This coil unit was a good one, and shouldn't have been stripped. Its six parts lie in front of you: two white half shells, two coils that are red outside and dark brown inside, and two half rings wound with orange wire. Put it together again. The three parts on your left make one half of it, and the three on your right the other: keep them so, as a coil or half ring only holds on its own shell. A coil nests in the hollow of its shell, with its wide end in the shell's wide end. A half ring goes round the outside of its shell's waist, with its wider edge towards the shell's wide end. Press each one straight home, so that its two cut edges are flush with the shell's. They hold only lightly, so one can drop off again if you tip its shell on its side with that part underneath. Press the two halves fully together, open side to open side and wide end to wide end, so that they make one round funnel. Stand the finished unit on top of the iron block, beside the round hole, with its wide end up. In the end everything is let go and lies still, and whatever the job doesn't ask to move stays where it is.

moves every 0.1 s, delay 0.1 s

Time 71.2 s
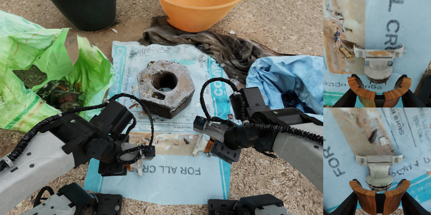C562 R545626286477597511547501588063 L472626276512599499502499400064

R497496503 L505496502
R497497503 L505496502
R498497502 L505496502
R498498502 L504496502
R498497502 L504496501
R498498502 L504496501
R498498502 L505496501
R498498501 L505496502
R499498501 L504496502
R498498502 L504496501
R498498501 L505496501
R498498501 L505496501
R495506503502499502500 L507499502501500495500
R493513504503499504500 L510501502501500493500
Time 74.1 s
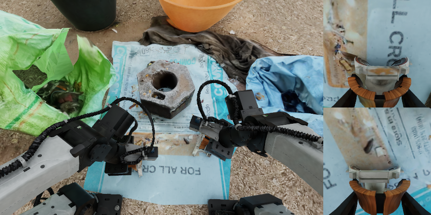C562 R542631290472595515545499589063 L476631277520598501501501400064

R500506494 L499505495
R501505494 L499505495
R501504495 L499505495
L499505495
L499505495
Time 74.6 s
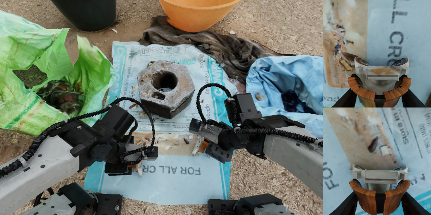C562 R541633288472595513544500590063 L476632276520598501501501400064

L500504495
L501502497
L501501498
hold
hold
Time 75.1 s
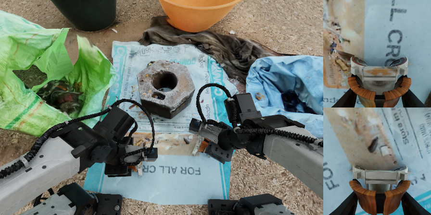C562 R541633288472595513545501589063 L475632276519598500502500400064

hold
hold
hold
hold
hold
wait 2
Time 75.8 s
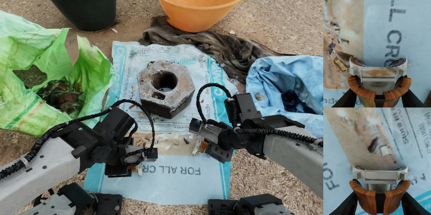C562 R542633288472595513545501589063 L476633275520598500502499400064

hold
R499499502 L503500500
R496499503 L505500501
R496500503 L505501501
R496501503 L504502501
R498505504 L502505502
R499509503 L501508501
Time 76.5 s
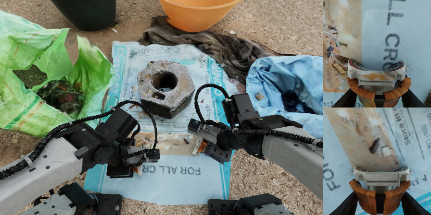C562 R540633288473595513545500589063 L477634275520598499501499400064

R500514502 L499512501
R501517501 L499513502
R501517501 L499513503
R501515502 L499513503
R501511503 L499509503
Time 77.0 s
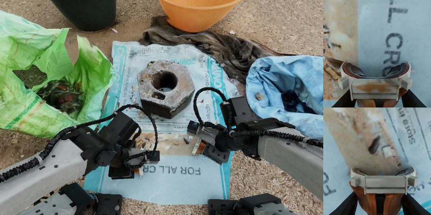C562 R541637288473595513545501589063 L477638275520598500502499400064

R501511502 L498508502
R501512501 L498511500
R502512500 L498510500
R502511498 L498506500
R502510497 L497506500
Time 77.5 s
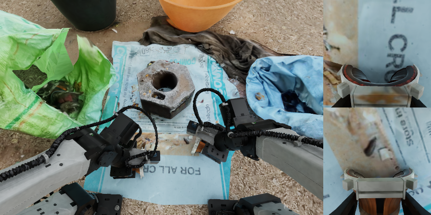C562 R541639289473595515545499589063 L477639275521598500502500400064

R501504498 L497503500
R501500498 L497500500
R501500498 L497500500
R501500498 L497500500
R501500498 L497500499
L498500499
L498500499
L497500500
L497500500
L497500500
L497500500
L497500500
L497500500
L498500499
L498500499
R500500500500500500521 L499500500500500501520
R500499500500500500521 L500499500500500500520
R500494500498500496512 L499494501500499504512
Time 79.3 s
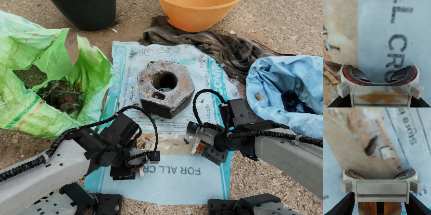C562 R541639288473595514545499589083 L477639275521598500502500400082

R501489500497500493500 L498488501500499507500
R502486502495501487500 L497485502500500514500
R503486503493501483500 L494484504500499521500
R506491500490502479500 L489489503499498526500
R511498496488504476500 L483493501499497529500
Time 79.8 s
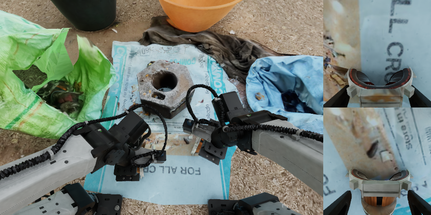C562 R539634290482598509542499591083 L481636276511599499498500400083

R513502493487504475500 L479495502501497531500
R514502493488504474500 L478494504503498532500
R515501497489504473500 L478493506504498532500
R516500498490503471500 L478493508505498533500
R518500499491502470500 L479497508505499526500
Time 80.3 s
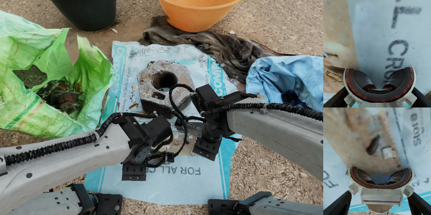C562 R540634289508600494543502590083 L479637276480598499499499400083

R519500498492502470500 L480502507505499520500
R519505498494502475500 L481502506504499514500
R517509498497501481500 L484503504503500511500
R515510498499501487500 L488502500500500508500
R511509499499500490500 L490502496498500505500
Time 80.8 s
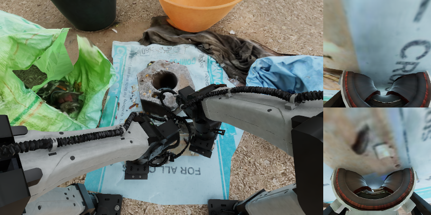C562 R543637290528595488545499589083 L477639277469595500501500400083

R509509499499500492500 L491501496498500505500
R508509499499499493500 L491500497499500505500
R503508496498500496500 L490500497499500505500
R499507492497501499500 L490500498499500505500
R500507492496501499500 L490500497499500505500
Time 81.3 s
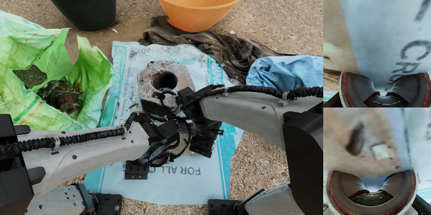C562 R543637290529595487545499589083 L477639277469595500501500400083

R500507492497501498500 L491500498499500505500
R502506493497500497500 L491500498499500505500
R502506493497500497500 L491500498499500505500
R502506493497500497500 L491500498499500505500
R502506493497500497500 L491500498499500505500
R503506493497500497500 L491500498499500505500
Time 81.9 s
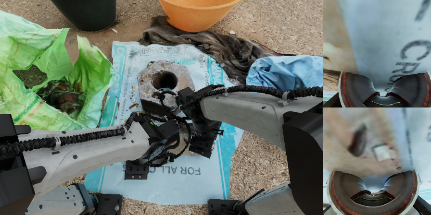C562 R543638289528595486545499589083 L477639276468595500501500400083

R503506494497500497500 L492499498500500504500
R503506494498500497500 L493498498500500504500
R503506494498500497500 L493498498499500503500
R503505494498500497500 L493498498499501503500
R502505495498500497500 L493498498499501503500
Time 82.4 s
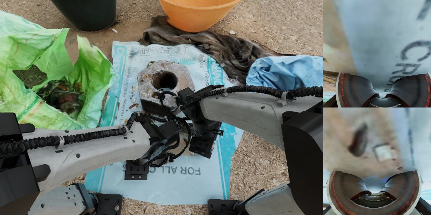C562 R543638289528595486545500589083 L476639276468595499501500400083

R502505495498500497500 L493498498499501503500
R502505495498500497500 L493498498500500503500
R502505495498500497500 L493498498500501503500
R503505495498500497500 L493498498499501503500
R503504496498500498500 L494498498500501503500
R502502497 L494498499500501503500
R502502498 L494498499500500503500
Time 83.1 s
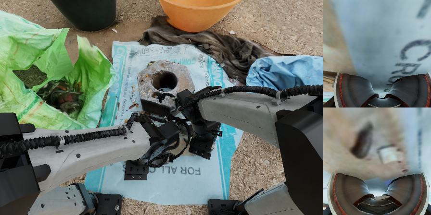C562 R543639288529594485545501589083 L476640276468595499501499400083

R502502498 L494498498500501503500
R502502498 L494498499500501503500
R502501498 L494498499500501503500
R502501499 L494498499500501503500
R501501499 L494498499500501503500
R501501499 L494498499500501503500
R501501499 L494498499500501503500
L494498499500501503500
L495498499
L497498499
L498498499
hold
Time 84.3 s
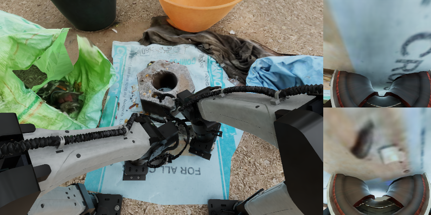C562 R543639288530594484546501589083 L475639276465594499501499400083

hold
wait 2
R500502500
R500504500
R500504500
R499502501
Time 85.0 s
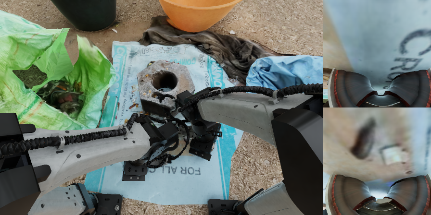C562 R543640287530594483546501589083 L475639276465594499501499400083

R499502501
R499502501
R499501501
R499502501
R499502501
R499501501
R499501501
R499502501
R499502501
hold
hold
R499501501
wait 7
R499501501501500500493 L500500500500500500493
R500501501501500500493 L500500500500500500493
R500501501500500500486 L500500500500500500486
R499500499499500501486 L500500500500500500486
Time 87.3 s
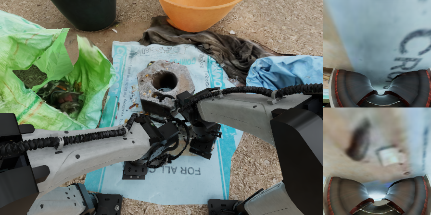C562 R543640288531594485545499589070 L475639276465594499501499400069

R499500499499500501486 L500500500500500500486
R499500500499500501486 L501501501500500500486
R499500500499500501486 L501501501500500499486
R499500500499500501493 L501501501500499499486
R499500500499500501493 L501501501500499499493
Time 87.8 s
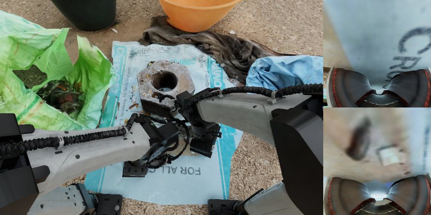C562 R543640288531594485545499589066 L474639275465593499501499400062

R499500499499500501493 L501501501500499499493
R499497499501500504490 L501497500500499495493
R500493499503500508490 L500494499500499491490
R500492499507500515490 L500494498500500484490
R500491498509500521490 L501496499499500479490
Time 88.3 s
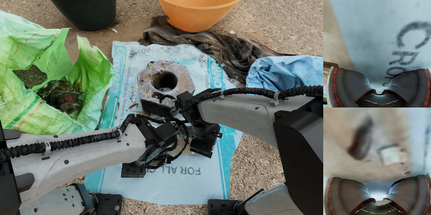C562 R544640287524596488546499589066 L473636275472596501501501400062

R500491499511500524490 L503500500499501475490
R499491501511499524490 L508502502499502472490
R497491504513497524490 L512502503500503470490
R496491505513497524490 L514501505501504469490
R496490505514496525490 L516499507502505469490
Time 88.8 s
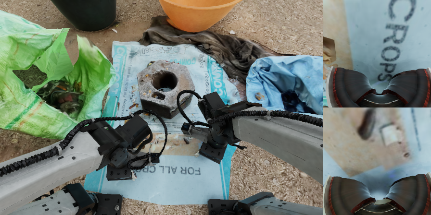C562 R545639286498600499548501588066 L469636273496600498505499400062

R495490506514496525490 L518497508502506468490
R492484507514494525490 L521492511503506467490
R489479508515492525490 L523487513505507466490
R484471511515490525490 L527478516507508466490
R480463515517488526490 L529471518508508466490
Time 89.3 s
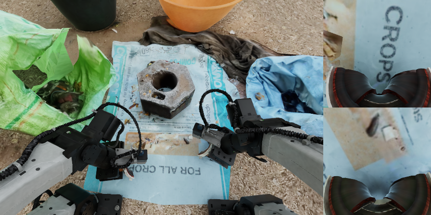C562 R545637285471595510546505588066 L469635274526597498507496400062

R477458516517487527490 L530466519509508466490
R477455516518487527490 L530461521510507465490
R477451516518488527490 L530456522510507465490
R478447518519488527490 L530452524511507464490
R477444519520488528490 L529450524511506464490
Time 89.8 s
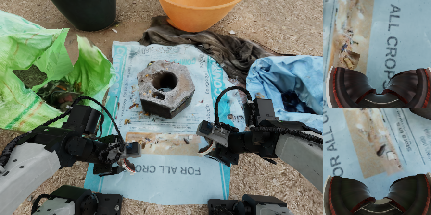C562 R540629287445582516535506593066 L474626278555584501504499400062

R477443518519488528490 L528450523510506464490
R475441516518488529490 L530446525510505464490
R473439516517489529490 L531441528510505464490
R468432518516490529490 L533434533510504465490
R464426520516491528490 L534429538509503466490
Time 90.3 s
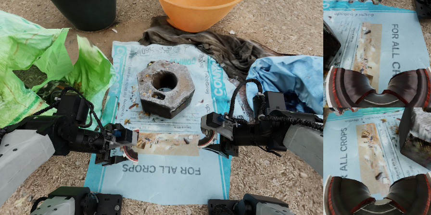C562 R532613293421558519523498597066 L483611285580560503501504400062

R460421521515491527490 L536426541509502468490
R470436516511493521490 L528442533508501474490
R470434518511495521490 L528441533508502475490
R468431520511495521490 L530441536506502475490
R460425521511493523490 L536434542507502474490
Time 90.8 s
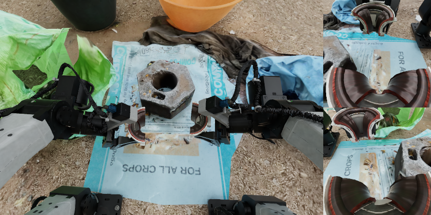C562 R520600298410541515516498599066 L492597295590544505504503400062

R471433518511495519490 L528444534508503477490
R481452511508497513490 L520463522505503484490
R488470505505498508490 L514478513503504489490
R489479500504497505490 L513487508503505492490
R490484499503496504490 L512488508504505493490
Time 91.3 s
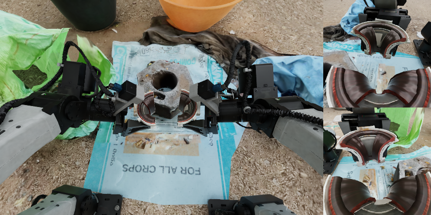C562 R513594300407534513514500599066 L497594298593538503505497400062

R493488499503497503490 L510489508505504493490
R494490500502498502490 L509491508505504494490
R495491500502498502490 L508492508506503494490
R495493500502499501490 L508495508505503495490
R496492501502499502490 L507493508506503494490
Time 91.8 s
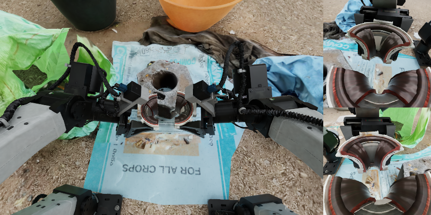C562 R512595299407535511512502599066 L498595298592538501504494400062

R496493500503499501490 L507495508505503495490
R496493501503499501490 L507495507505503495490
R497491501503499502490 L506494507505503494490
R497489502504499502490 L506493507506503494490
R498488503504499503490 L505492508506502493490
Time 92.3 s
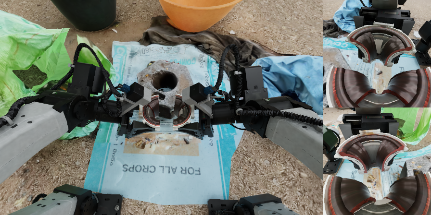C562 R511597299407536509512505599066 L499596298592540500503493400062

R498487502505499503490 L505492508506502493490
R498487502505499503490 L505491508506503493490
R498486502505499503490 L506489508507503493490
R498486502505499503490 L506489508507503493490
R498486502505499503490 L505489508507503493490
R498486502505499503490 L505488508507503493490
R498486502505499503490 L506489508507503493490
R498486502505499503490 L506489508507503493490
R498486502505499503490 L505489508507503493490
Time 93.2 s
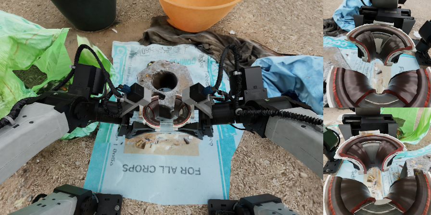C562 R511597299407536509512505599066 L499597298592540500504492400062

R498487502504499503490 L506488508507503493490
R498488501504499503490 L506489508507503493490
R498488500504499502490 L505488508507503493490
R498488500504499502490 L505489508507503493490
R498488499503499502490 L506489508507503493490
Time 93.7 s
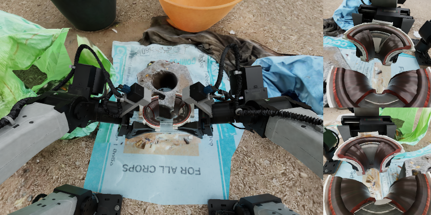C562 R511597299407536510512504599066 L499597298592540500504492400062

R498489500503499502490 L506489508507503493490
R498489500503499502490 L505489508507503493490
R499489500503499502490 L505489508507503493490
R499489500504499502490 L506489508507503493490
R498489500504499502490 L506489508507503493490
R499489500504499502490 L505489508507503493490
R499490500503499502490 L505488508507503493490
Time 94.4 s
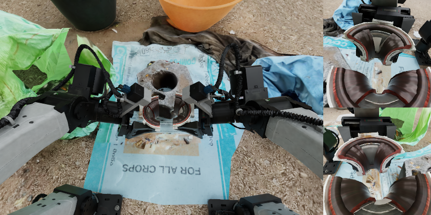C562 R511597299407536510513504599066 L499597298592540500504492400062

R498490499503499502490 L506488508507503493490
R499490499503499502490 L506489508507503493490
R499490499503499502490 L505489508507503493490
R499490499503498502490 L505489508507503493490
R499490499503498502490 L505488508507503493490
R499490499503499502490 L506488508507503493490
R499490499503499502490 L506489508507503493490
R499490499503499502490 L506489508507503493490
R499490499503498502490 L505488508507503493490
R494492495501497502490 L504485506510503494490
R490494492499496501490 L503481503513503495490
R488494490499495501490 L505482501512504495490
R489494491499495501490 L507482499512506494490
R492494493500496501490 L510485497509507494490
R492494494500496501490 L511486497508507494490
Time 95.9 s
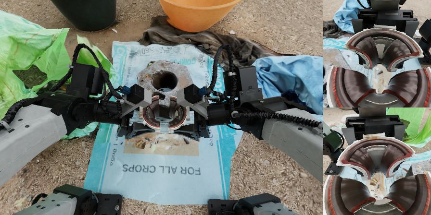C562 R507596296407536505507505600066 L499596297591541500502496400062

R494494495500497501490 L510486498507506493490
R495494496 L508486500507505493490
R496494497 L507486501507505493490
R496494497501498501490 L507486501507505493490
R496494497 L508487500507505493490
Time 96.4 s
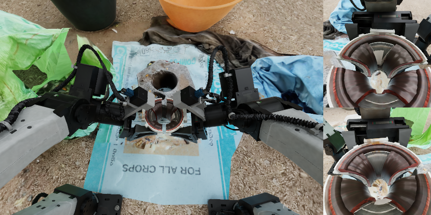C562 R506596295407536502505506600066 L501596295591541498500496400062

R495494496502497501490 L509489500506505493490
R496494496501497501490 L508490501505505494490
R495494496501497501490 L509491501505505494490
R495494496501497501490 L509491501505505494490
R495494496501497501490 L509491501505506494490
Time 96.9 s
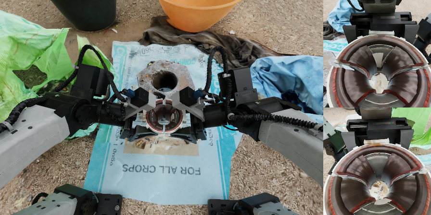C562 R505596294407536501504506600066 L501596295591541497499496400062

R497494498502498502490 L507491502505505494490
R498494499 L506491504505504494490
R498494499 L506491504505504494490
R497494499 L506491504505504494490
R498494499 L506491504505504494490
R498494499 L506491504505504494490
R497494499 L506491504505504494490
R498494499 L506491504505504494490
R498493499 L505491504505503495490
R497494499 L504491504505502496490
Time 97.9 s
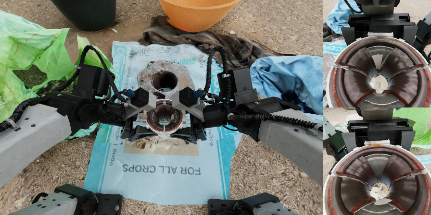C562 R505596294407536501504507600066 L502596294592539495497496400062

R497494499 L504492504505502496490
R498494499 L504491504505502496490
R498494499 L504492504505502496490
R497494499 L504492504505501497490
R497494499 L504492504505501497490
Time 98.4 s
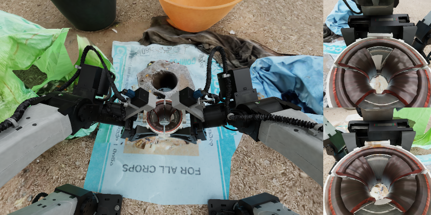C562 R505596294407536501504506600066 L502596294592538495496496400062

R498494499 L503492504505501497490
R498494499 L503492504505501497490
R498494499 L503492504505501497490
R498494499 L503492504505501497490
R499495505501499501490 L505493509504502497490
R500496511500500501490 L506495515503502497490
R503497522 L509497526502502497490
R504499531499500501490 L511499535501502498490
R506499538499500501490 L512499542502502499490
R506498541500500502490 L512499544502503499490
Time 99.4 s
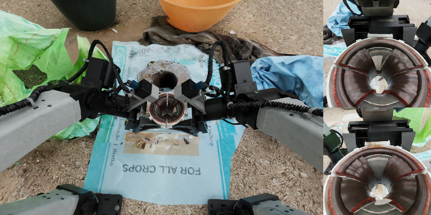C562 R508597303407537504507508599066 L505597303593536492494495400062

R506499541500500502490 L512499544502503499490
R506500539499500502490 L512500542501503500490
R505503535497500502490 L511504537500503500490
R505504532497499502490 L510506533499503501490
R502510520496499503490 L507512521498503501490
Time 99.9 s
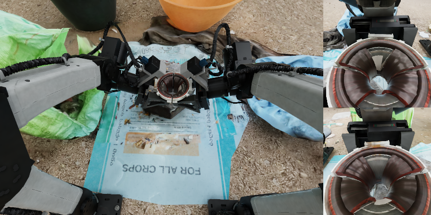C562 R513598322408537509511503599066 L510598322593535491490499400062

R499515510495498503490 L504516511497502501490
R497518500495498503490 L502518501497501501490
R496518499496498503490 L501518500
R496517498497498503490 L501518499
R497519497496498503490 L501519498
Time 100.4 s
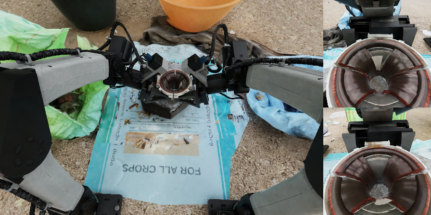C562 R513603325408537509512504599066 L510602326593535489489499401062

R497520496496498503490 L501521497
R497519496496498503490 L501520497
R497516495496498503490 L501516496
R497515495496498503490 L501516496
R497515495496499503490 L501516496
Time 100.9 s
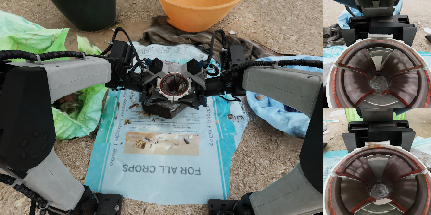C562 R513606325408537509511504599066 L510606326593535489489499401062

R497515495496499503490 L501516496
R497515495495499503490 L501516496497501501490
R497515495495498503490 L501515496497501501490
R497514495495498503490 L501514495497501501490
R497512494495498503490 L501513495
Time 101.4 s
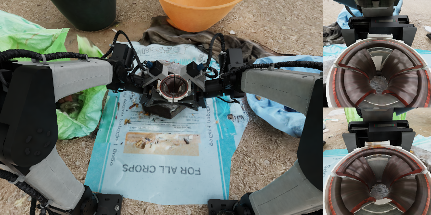C562 R513609326408537509511504599066 L510609326593535489489498401062

R497510494496499503490 L501511495
R497509494496499503490 L501510495
R497509494495498503490 L501510494
R497509494495498502490 L501510494
R497509494495498502490 L501510494
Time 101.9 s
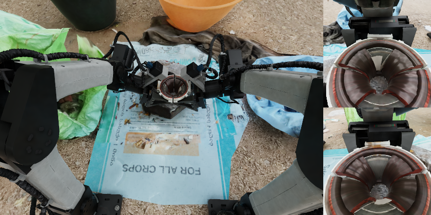C562 R513609326407536509511503599066 L510609326593535489489499401062

R497509494495498502490 L501510494
R497509494495498502490 L501510494
R497509494495498502490 L501510495
R497509494495498502490 L501509495
R497509493495498502490 L501509495
R497509494495499502490 L501510495
R497508494495499501490 L501510495
R497508494495499500490 L501509495
R497508494495499500490 L501510494
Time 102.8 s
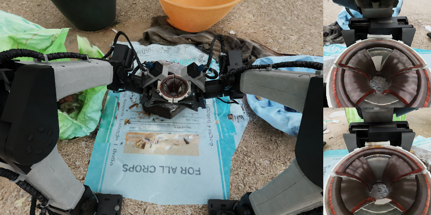C562 R513610326407535509511503599066 L510609326593535489489499401062

R499505497496500500529 L500506498497500501533
R502502501498500500529 L499504501496500502533
R507503501498501499519 L494503501495500502520
R512503501498501498500 L488502502495499502500
R521502501 L480501502495499502500
